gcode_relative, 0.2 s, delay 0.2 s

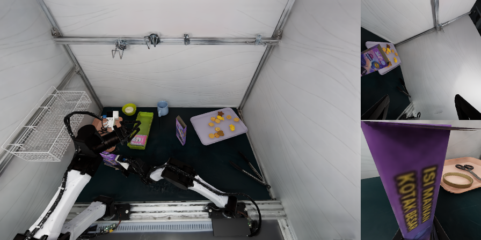R 251 320 47, 31 94 -13, 95 -32 -1, 26. L 269 132 396, 58 -81 -4, -30 -26 92, 88. Camera -125 -41 927, 63 -2 -78, -2 -100 1

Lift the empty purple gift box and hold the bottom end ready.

T1 G91 G1 X-1.2 Y-0.7 Z3.3 A-0.1 B-0.4 C0.1 S56.0
T2 G91 G1 X0.1 Y0.0 Z0.3 A0.0 B0.0 C0.0 S88.3
